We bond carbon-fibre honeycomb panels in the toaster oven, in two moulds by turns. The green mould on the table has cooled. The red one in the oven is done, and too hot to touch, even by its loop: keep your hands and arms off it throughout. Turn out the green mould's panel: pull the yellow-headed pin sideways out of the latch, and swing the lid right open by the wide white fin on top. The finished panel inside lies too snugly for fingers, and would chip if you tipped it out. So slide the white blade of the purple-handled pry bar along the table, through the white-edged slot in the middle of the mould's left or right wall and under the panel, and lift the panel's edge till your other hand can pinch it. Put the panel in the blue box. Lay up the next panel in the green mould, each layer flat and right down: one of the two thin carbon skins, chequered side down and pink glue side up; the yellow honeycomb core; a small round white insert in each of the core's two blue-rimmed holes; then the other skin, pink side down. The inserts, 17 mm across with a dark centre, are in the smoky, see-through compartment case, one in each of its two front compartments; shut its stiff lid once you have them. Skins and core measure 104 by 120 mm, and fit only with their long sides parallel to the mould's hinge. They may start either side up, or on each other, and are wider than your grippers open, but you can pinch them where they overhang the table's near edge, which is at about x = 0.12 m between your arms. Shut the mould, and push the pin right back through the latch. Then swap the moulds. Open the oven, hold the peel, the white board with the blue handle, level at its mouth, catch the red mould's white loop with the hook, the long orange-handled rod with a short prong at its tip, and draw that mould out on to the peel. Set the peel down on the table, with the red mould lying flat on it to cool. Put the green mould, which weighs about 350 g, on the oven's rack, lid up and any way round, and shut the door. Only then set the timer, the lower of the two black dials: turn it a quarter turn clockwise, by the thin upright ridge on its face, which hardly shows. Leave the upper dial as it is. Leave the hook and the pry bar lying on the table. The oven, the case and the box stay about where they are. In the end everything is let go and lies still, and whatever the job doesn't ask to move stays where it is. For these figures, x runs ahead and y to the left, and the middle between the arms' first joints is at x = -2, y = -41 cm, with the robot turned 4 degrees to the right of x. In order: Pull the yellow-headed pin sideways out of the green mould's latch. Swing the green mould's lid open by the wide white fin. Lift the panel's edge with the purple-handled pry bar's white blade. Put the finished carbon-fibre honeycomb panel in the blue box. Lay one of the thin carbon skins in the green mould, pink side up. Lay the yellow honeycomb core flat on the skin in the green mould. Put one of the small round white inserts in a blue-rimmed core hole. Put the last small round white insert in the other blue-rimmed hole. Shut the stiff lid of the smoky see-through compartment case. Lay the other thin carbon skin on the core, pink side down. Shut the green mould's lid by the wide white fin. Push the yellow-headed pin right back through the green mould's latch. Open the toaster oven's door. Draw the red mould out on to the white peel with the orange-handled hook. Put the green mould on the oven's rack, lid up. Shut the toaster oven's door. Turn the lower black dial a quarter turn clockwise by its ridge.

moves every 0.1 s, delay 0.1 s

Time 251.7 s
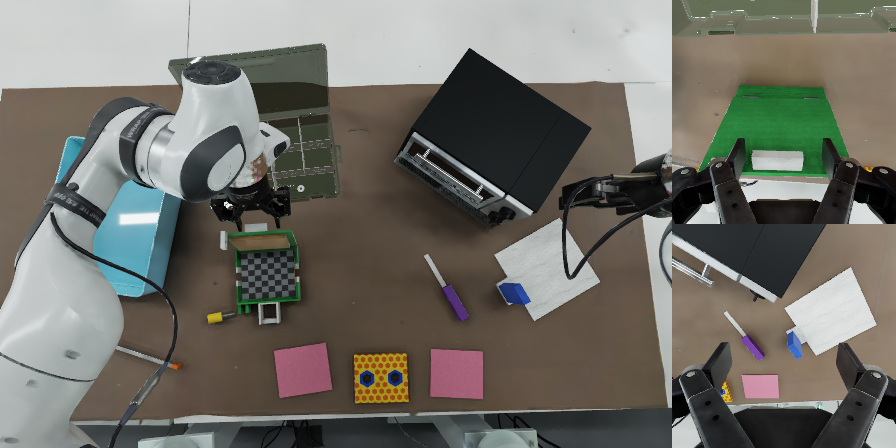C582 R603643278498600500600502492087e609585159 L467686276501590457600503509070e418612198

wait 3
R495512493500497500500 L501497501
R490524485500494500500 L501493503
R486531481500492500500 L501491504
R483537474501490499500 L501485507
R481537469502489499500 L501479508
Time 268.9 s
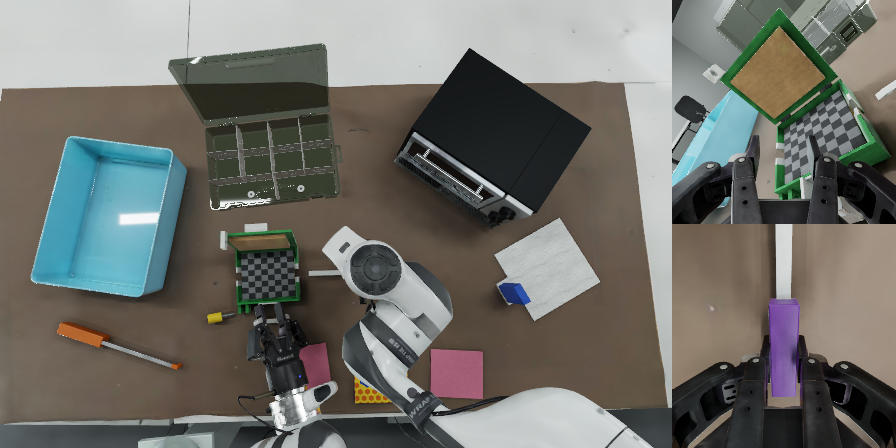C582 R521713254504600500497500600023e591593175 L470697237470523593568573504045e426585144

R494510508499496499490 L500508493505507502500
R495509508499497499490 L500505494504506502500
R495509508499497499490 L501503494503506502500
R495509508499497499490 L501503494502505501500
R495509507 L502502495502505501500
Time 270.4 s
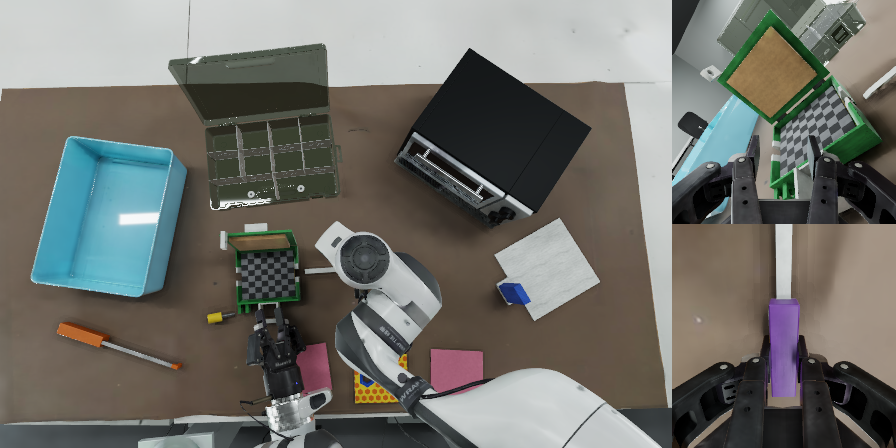C582 R519716256505600499493502600023e589596179 L469700235474519595567575503045e427586148

R502497498 L502498500
R502498498 L502498500
R502500498 L502498500
R502501498
R502502498
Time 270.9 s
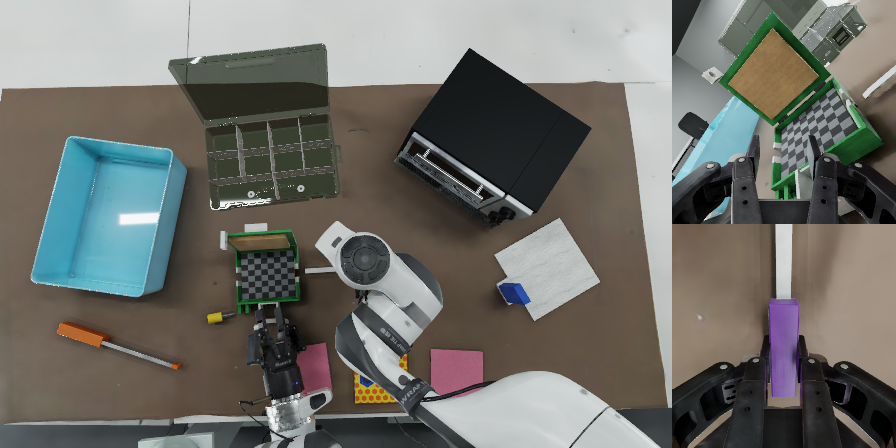C582 R519715257505600499493501600023e589596179 L470699235475518595567574504045e427586148

R501502498
hold
hold
hold
hold
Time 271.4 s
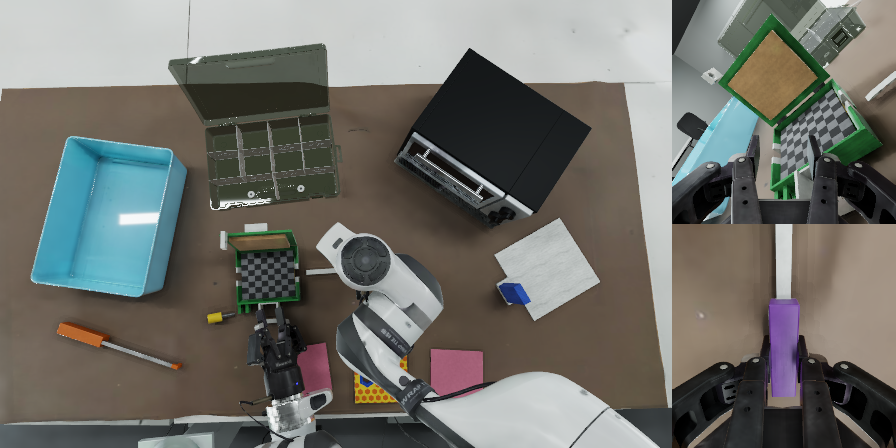C582 R519715256506600499493502600023e589596179 L470699235475518595567574503045e427586147

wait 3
R498501500
R498503500
R496505500
R494508500
R493510501
R492512501
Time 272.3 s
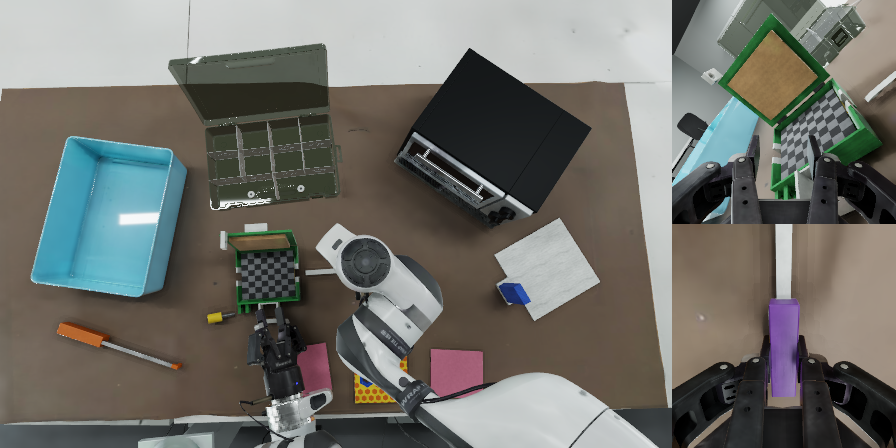C582 R519716256505600499493501600023e589596178 L470699235475518595567574503045e427586147

R493511503
R494510504
R496509505
R496508505
R495507505
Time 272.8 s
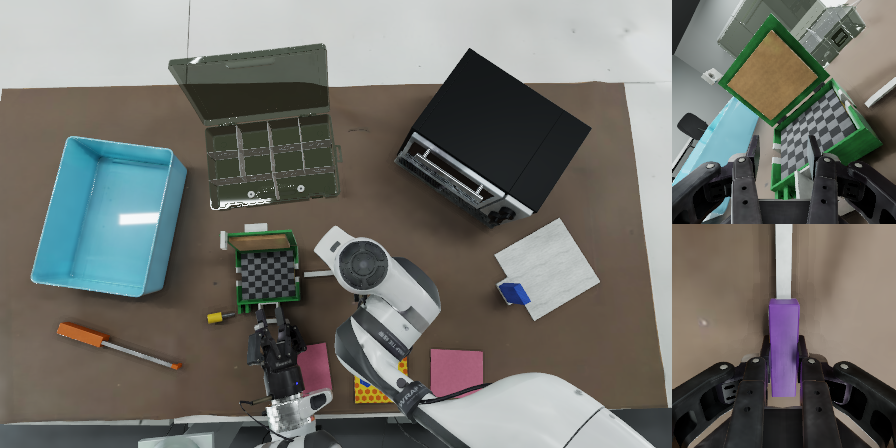C582 R518717255505600499492501600023e589596179 L470699235475518595567574503045e427586147

R494507504
R491505504
R489502504
R488501503
R487500502
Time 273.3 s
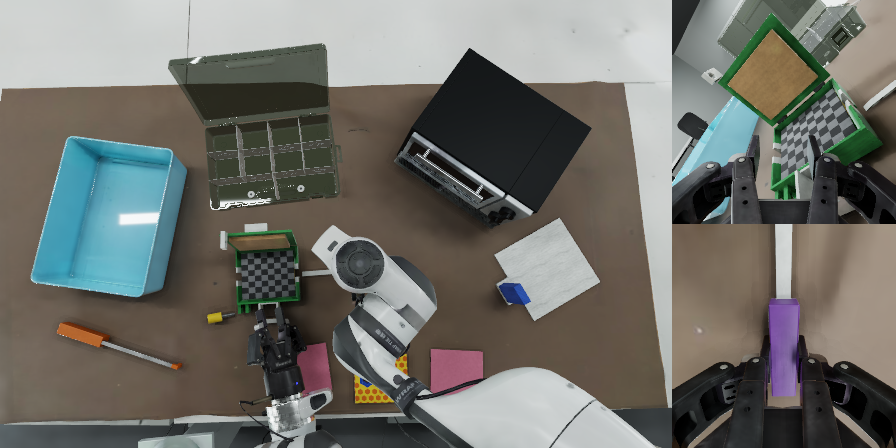C582 R517718255505600499492501600023e588597180 L470699235475519595567574503045e427586147

R487500502
R488499502
R488499501
R488499501
R485499501
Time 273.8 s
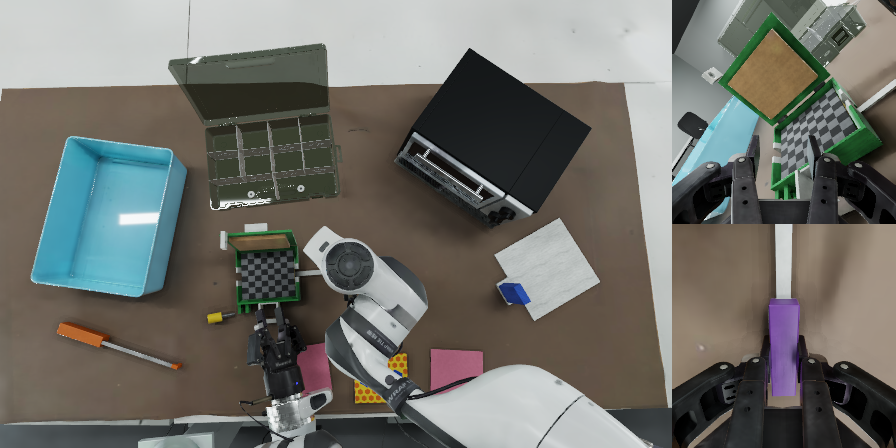C582 R512719255504600500492500600023e586599181 L470699235475519595567574503045e427586147

R481498501
R481496500498501503490
R481493501498501508490
R483489500498501516490
R483485499497501523490
